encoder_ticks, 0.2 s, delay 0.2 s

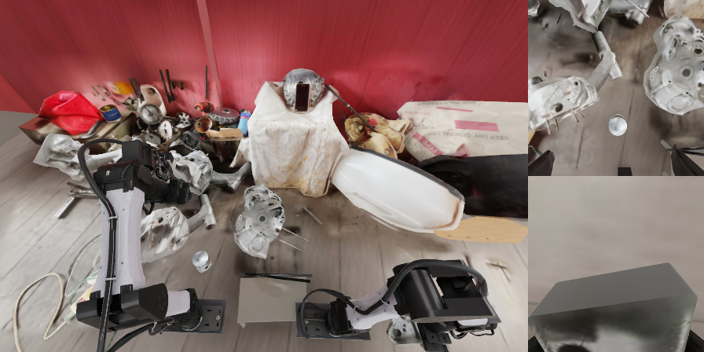R joints -89 105 50 -35 1 3, 6 -512 78, 0 -2 -100, -100 2 0, 92. L joints 14 77 98 -85 7 12, 271 276 417, 48 -1 -88, 0 -100 1, 92. Camera -124 -36 943, 68 5 -74, 4 -100 -3
1036,3238,2620,1648,2055,2079,92,2203,2920,3168,1085,2133,2187,92

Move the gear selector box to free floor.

1022,3353,2598,1761,2052,2028,81,2203,2920,3168,1085,2133,2187,92
